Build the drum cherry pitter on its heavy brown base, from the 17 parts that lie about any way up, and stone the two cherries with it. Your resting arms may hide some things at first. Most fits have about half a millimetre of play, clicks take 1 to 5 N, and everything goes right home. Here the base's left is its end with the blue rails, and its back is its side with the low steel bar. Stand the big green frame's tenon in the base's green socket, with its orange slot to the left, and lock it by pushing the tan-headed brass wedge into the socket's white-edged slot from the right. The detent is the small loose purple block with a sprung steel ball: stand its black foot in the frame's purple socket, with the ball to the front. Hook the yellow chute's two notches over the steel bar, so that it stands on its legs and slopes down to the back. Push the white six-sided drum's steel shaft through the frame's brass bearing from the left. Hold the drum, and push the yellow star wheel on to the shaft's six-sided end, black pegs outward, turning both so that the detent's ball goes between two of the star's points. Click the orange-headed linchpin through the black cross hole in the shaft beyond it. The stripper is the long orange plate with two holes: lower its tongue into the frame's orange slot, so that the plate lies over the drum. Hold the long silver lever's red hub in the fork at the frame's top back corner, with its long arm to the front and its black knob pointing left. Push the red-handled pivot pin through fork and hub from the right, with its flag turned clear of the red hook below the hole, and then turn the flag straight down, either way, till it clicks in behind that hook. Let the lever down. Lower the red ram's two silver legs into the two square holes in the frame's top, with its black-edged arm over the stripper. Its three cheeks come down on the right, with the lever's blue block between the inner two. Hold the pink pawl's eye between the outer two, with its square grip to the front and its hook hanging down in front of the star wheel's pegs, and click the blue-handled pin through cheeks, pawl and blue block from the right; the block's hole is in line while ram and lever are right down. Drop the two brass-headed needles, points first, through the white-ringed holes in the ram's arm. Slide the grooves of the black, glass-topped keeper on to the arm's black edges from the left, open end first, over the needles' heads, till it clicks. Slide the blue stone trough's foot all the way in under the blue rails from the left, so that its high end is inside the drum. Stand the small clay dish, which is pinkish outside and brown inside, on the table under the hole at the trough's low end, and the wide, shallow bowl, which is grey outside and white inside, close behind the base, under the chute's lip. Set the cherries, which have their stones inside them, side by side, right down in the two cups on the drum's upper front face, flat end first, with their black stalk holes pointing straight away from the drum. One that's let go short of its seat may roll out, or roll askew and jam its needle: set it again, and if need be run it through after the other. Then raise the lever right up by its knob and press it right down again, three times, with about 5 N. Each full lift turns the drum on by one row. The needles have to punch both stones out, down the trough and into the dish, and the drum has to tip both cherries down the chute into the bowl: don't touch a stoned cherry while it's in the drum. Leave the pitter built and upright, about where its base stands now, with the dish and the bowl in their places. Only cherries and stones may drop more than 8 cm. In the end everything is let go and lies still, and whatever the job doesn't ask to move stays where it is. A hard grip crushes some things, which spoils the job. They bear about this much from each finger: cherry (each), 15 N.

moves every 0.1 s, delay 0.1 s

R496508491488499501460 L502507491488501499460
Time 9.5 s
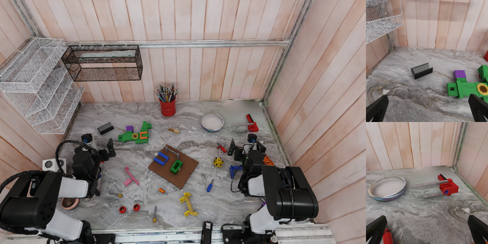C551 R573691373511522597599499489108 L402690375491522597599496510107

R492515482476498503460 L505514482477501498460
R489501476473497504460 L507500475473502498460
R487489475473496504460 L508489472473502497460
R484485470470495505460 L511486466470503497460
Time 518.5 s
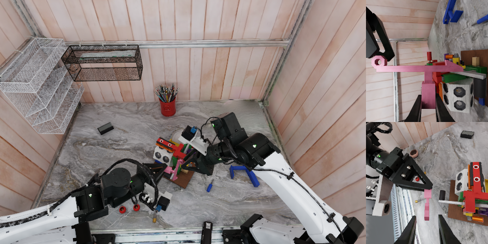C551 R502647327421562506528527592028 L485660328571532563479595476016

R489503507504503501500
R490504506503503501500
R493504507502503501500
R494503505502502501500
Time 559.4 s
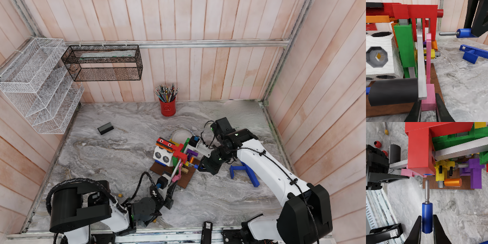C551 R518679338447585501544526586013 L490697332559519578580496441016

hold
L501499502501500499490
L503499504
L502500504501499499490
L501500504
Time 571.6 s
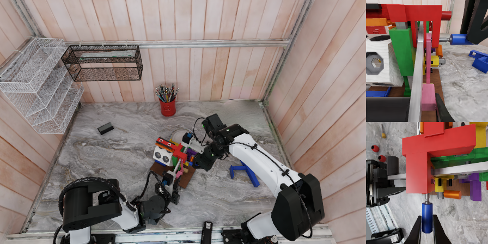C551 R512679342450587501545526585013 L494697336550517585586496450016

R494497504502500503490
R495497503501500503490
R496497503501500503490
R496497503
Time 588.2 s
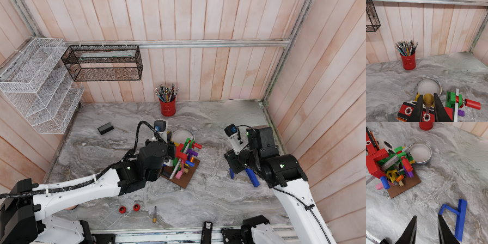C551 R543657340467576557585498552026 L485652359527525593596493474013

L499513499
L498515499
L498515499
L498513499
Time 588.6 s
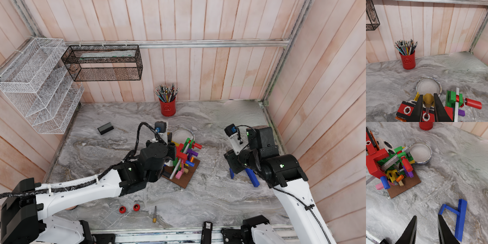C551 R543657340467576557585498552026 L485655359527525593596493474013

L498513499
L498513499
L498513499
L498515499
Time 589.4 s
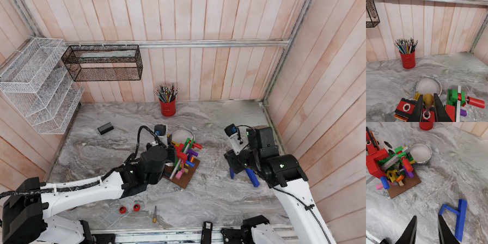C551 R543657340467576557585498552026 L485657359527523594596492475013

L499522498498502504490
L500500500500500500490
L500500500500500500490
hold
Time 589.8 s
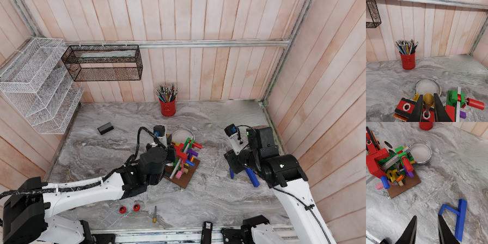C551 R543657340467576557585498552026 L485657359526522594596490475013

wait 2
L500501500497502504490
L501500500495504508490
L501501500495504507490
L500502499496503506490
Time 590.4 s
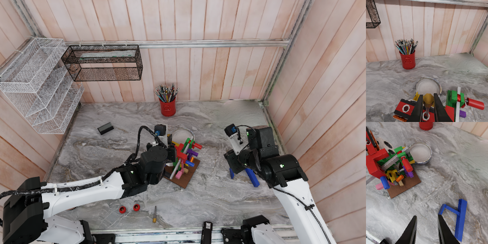C551 R543657340467576557585498552026 L486656359527524593596492474013

L498504498497502504490
L498502499498502503490
L498503500498502502490
L498504500498502502490
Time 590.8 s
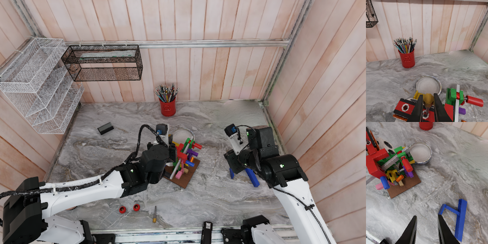C551 R543657340467576557585498552026 L486657359527526593596494474013

L498505500498502502490
L498507500499501502490
L498506500499501502490
L498506500499501502490
L498507500498502502490
L498507500498502502490
L498507500498502502490
L498506500499501502490
L498506500499501503490
L498506500499501503490
L498506500499501502490
L498506500499501502490
L498506500499501502490
L498506500499501502490
L498506500499501502490
L498506500
L498506499499501502490
L499506499498501502490
L499506499498501503490
L499506499498501503490
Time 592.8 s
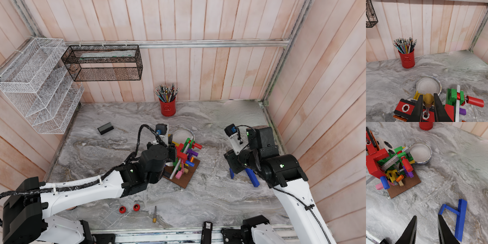C551 R543657340467576557585498552026 L486657359528526593596494473013

L499506499498501503490
L499506498498501503490
L499506498498501503490
L499505498498501503490
L499506499498501502490
L499505499
L499505499
L499505498
L499505498
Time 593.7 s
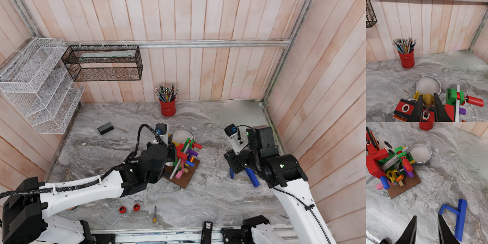C551 R543657340467576557585498552026 L486657359528526592596493473013

L498494499501499500490
L497482500503498497490
L496483499503498497490
L495485499503499498490
L496486499502499499490
L496487499
L496488500
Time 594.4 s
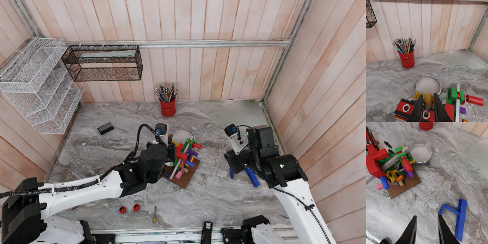C551 R543657340467576557585498552026 L485657359528527592596495472013

L497488500502499498490
L498490500
L498493500501499499490
L498493501
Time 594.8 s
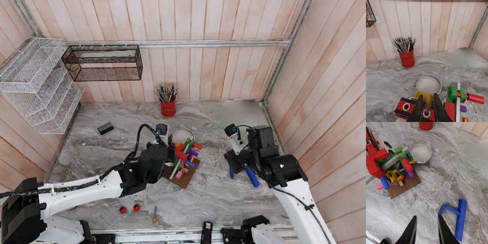C551 R543657340467576557585498552026 L486658359529527592596495472013

L498494501
L498495501501499499490
L498495501
L498495501
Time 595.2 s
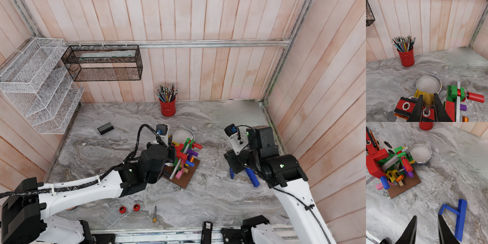C551 R543657340467576557585498552026 L486658359529528591596496471013

L498494501
L498494501
L498493501
L498493501
L498493501
L498493501
L498493501
L498493501
L498493501
L498493501
L498494501
L498494501
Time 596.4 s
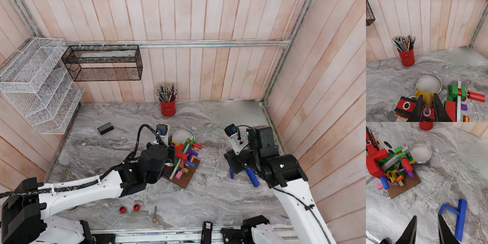C551 R543657340467576557585498552026 L485659359528528592596496472012

L499494501
L500494501
L500494500
L500494500
L500494500
L500494500
L500494500
L500494500
L500495500
L501496500
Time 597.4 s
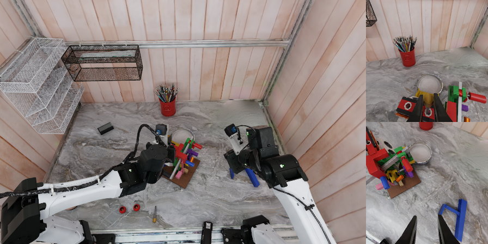C551 R543657340467576557585498552026 L485658359528528592596496472012

L501497500
hold
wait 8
L501500501
L501502501501499499490
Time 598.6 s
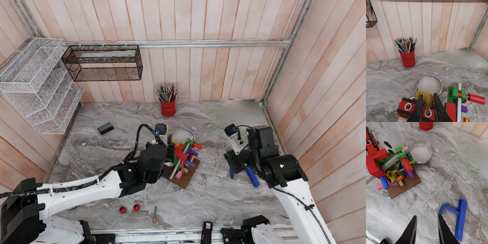C551 R543657340467576557585498552026 L485657359528527592596495472012

L501505500
L500508500
L500514500
L499519500
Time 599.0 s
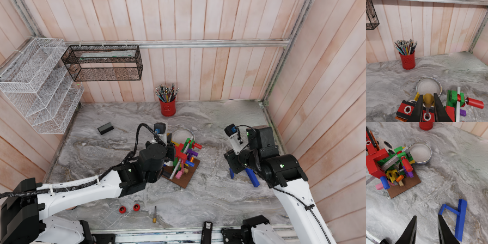C551 R543657340467576557585498552026 L485655359528524593596492473012

L499523499
L500526499498500503490
L500527499498500503490
L500526500498500504490
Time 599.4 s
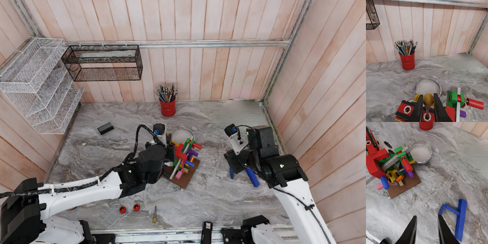C551 R543657340467576557585498552026 L485656359528523593596491474012

L501527500498500504490
L501528500498501504490
L501529500497501505490
L501532499497501506490
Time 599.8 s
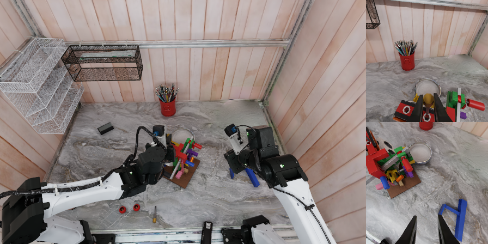C551 R543657340467576557585498552026 L485657359528520594596490474012

L501535498496501506490
L501536498496501507490
L500539498494501508490
L500542498494501510490
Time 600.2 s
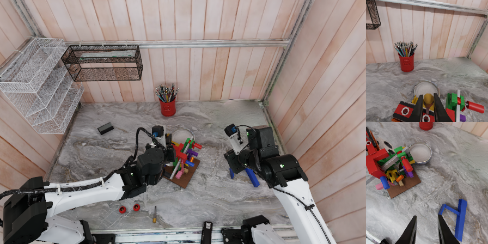C551 R543657340467576557585498552026 L485657360528518594596488474012

L499544497493502511490
L500544497493502511490
L500500500500500500490
hold
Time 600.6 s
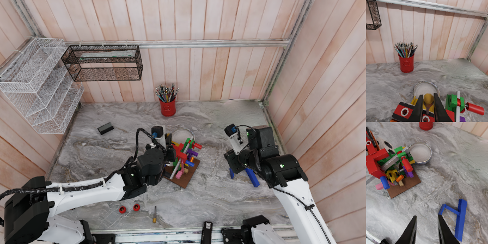C551 R543657340467576557585498552026 L485657360528516595596487474012

hold
L500503500
L500503500
L500503500
L500499499497501503490
L500496497495502506490
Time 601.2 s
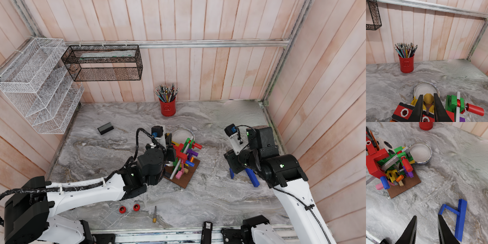C551 R543657340467576557585498552026 L485657360527516595596487475012

L500496496493502509490
L500500494491503511490
L500511495492503511490
L500520495493503509490
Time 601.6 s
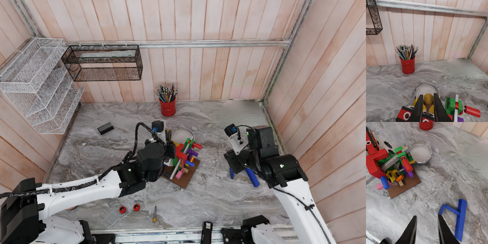C551 R543657340467576557585498552026 L485651360527521594596491475012

L500521496494502507490
L501517496496502505490
L501515497496502503490
L502513497497502503490
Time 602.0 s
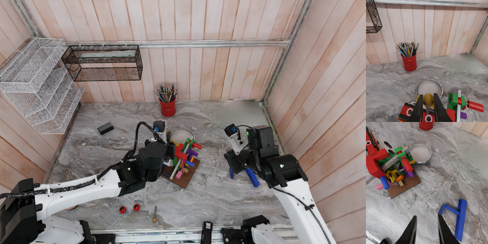C551 R543657340467576557585498552026 L484653360526524594597494475012

L502513497497502503490
L502513497497502503490
L502513497497502502490
L502513497497502502490
L501513497497502502490
L501513497497502502490
L501513497497502502490
L501512497497502502490
L501512498497501502490
L500512498497501502490
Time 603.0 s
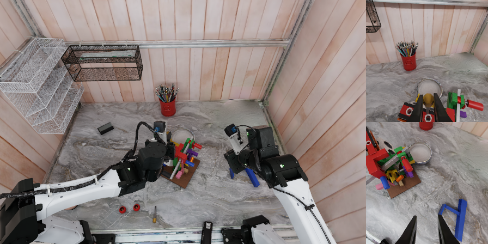C551 R543657340467576557585498552026 L485653359527524593596494474012

L501511498497501502490
L501511498498501502490
L501511498498501502490
L501510498
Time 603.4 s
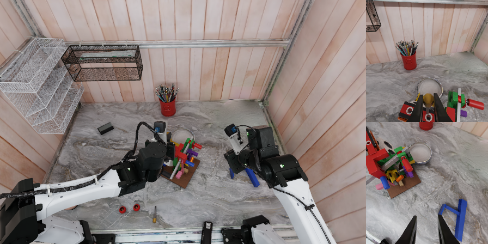C551 R543657340467576557585498552026 L484654359526525593596495474012

L501510498
L501510498
L501510498
L501510498
L501510498
L501509498
L501507499
L502505499
L501503499
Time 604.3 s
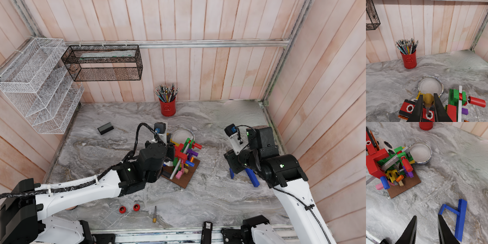C551 R543657340467576557585498552026 L484655359527526593596495474012

L501503499
L501503500
L501503500
L501502500
L501502500
L501502500
L501502500
L501502500
L501502500
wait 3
L501504501
L502506501499500501490
L501505501
L502506501499500501490
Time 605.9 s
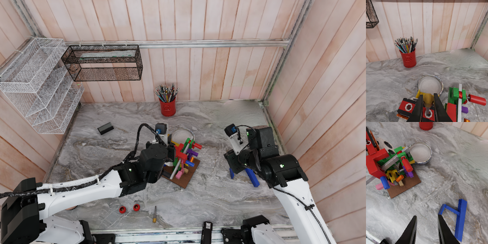C551 R543657340467576557585498552026 L485658359527528592596496473012

L502506501499500502490
L501505501
L501503501
hold
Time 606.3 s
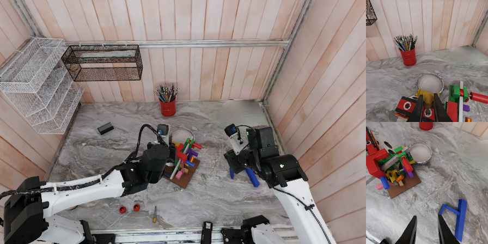C551 R543657340467576557585498552026 L485659359526529592596497473013

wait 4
L500498500
L500498500
L500498500
L500498500
L500498500
L500498500
L500498500
L500498501
L500498501
hold
L500498501
L500498501
L500498500
L500498500
L500498501
hold
L500498500
L500498500
L499501500501500499490
L499504499501500498490
L499505499
L498508498501500498490
L498509498502500498490
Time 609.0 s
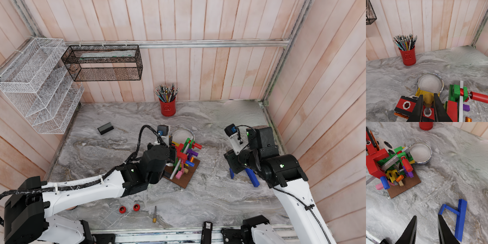C551 R543657340467576557585498552026 L485660359527529592596497473012

L498508498
L499507499
L499507499
L499507499
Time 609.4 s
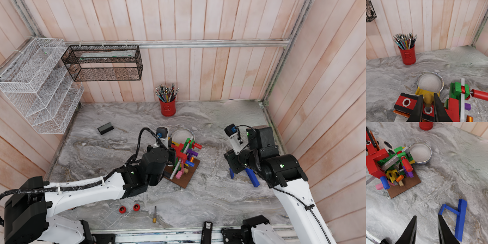C551 R543657340467576557585498552026 L485662359527527592596495473012

L499510499
L500511500
L500510500
L499510499
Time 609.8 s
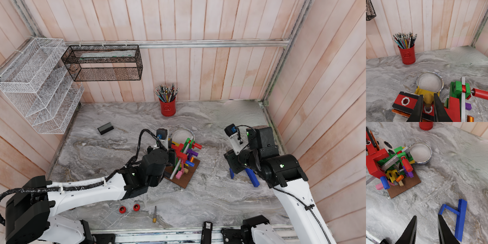C551 R543657340467576557585498552026 L485665359527527592596495473012

L499510499
L499509499
L499510500
L499511500
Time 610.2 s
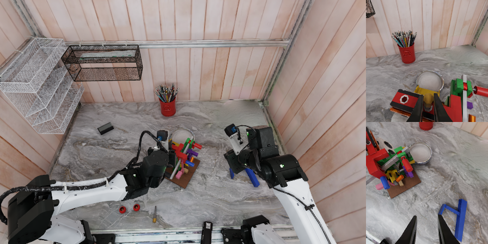C551 R543657340467576557585498552026 L485666359527527592596495473012

L499512499
L499511499
L499511499
L499511499
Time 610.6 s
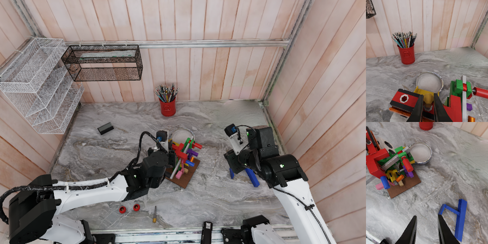C551 R543657340467576557585498552026 L485666359527525593596494474012

L499511499
L498511499
L498511499
L500500500500500500490
hold
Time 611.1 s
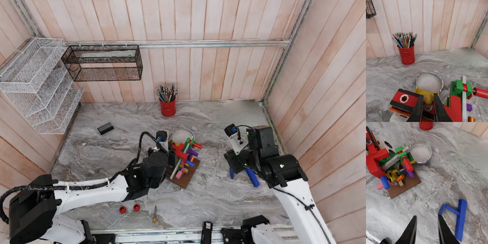C551 R543657340467576557585498552026 L485666359527525593596493474012

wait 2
L500502500499500502490
L499504500498500504490
L499506500497500505490
L499508500496501506490
L499510500497500505490
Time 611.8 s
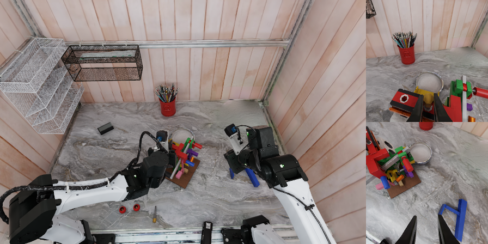C551 R543657340467576557585498552026 L485666359527526593596494474012

L499512500498500504490
L499508501
L499504501
L499502501
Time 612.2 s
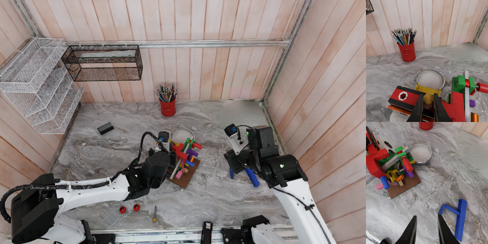C551 R543657340467576557585498552026 L485669359526528592596497473012

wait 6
L497500500500499500514
L496501499500499501511
L492502488499499503510
L487503478498499505500
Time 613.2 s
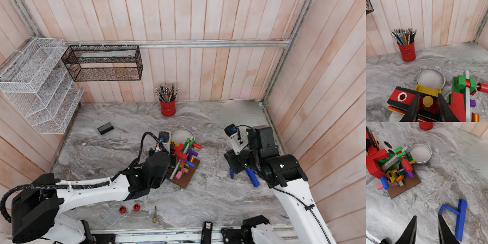C551 R543657340467576557585498552026 L485670359526529592596498473023

L482504465498504513500
L478506456497509521500
L469512455497518535500
L462518457497525547500
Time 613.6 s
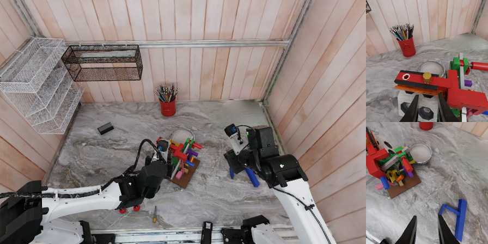C551 R543657340467576557585498552026 L481670347530535589593512465023

L460520459498530552512
L464521459498533553511
L468522459498536553507
L470524459497538552500
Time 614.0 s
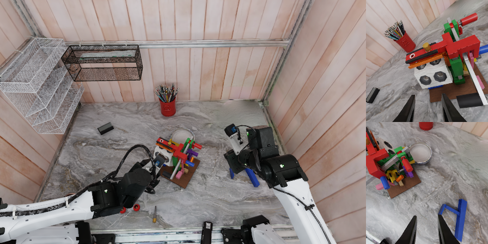C551 R543657340467576557585498552026 L471672337534549580566548442034

L473525459497540551500
L475523459497541549500
L480520460498543546500
L484515460498544544500
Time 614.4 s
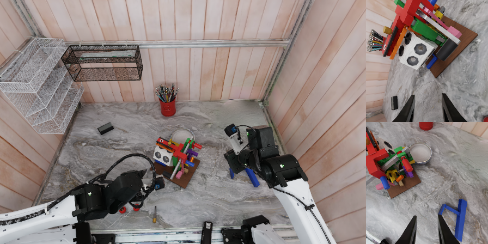C551 R543657340467576557585498552026 L464679326533568565511566426034

L488515461498545541500
L490516461497546540500
L492519461496546538500
L494521460495547537500
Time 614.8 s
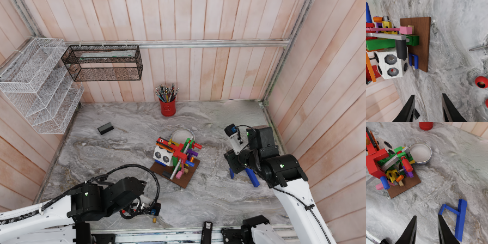C551 R543657340467576557585498552026 L463684316529582550454558432034

L498521459494548535500
L501522459493548533500
L505522460491546530500
L507523460490544527500
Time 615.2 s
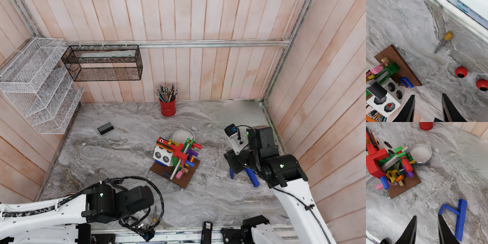C551 R543657340467576557585498552026 L466692305518593534413531462034

L509522464490538523500
L509521467491533519500
L506520478493522512500
L503520487495513507500
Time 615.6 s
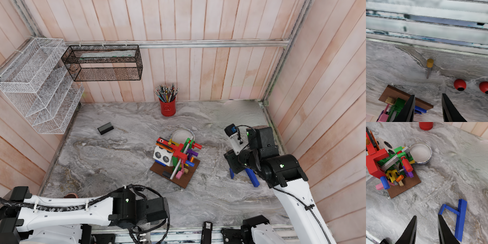C551 R543657340467576557585498552026 L471701297507597522401509492034

L499516494497506503500
L493515496497502504500
L491510496497501504500
L492505496497500503500
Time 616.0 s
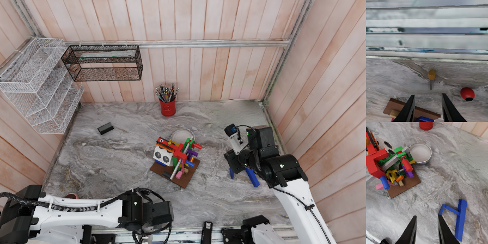C551 R543657340467576557585498552026 L473705296507597521400508497034

L492503495497500503500
L491502495497500503500
L490502495497500504500
L489502495497500504500
